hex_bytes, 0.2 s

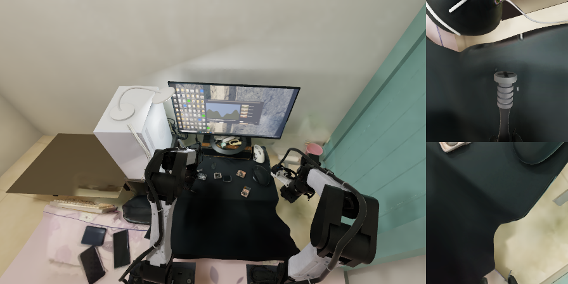R 295 776 344, -15 97 20, 79 0 61, 12. L -143 873 423, -24 97 -9, 35 17 92, 8. Camera 930, -1 78 63, 100 1 0

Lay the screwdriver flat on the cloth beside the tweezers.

800800800800800800E0283A8337E17EC8439B1F84
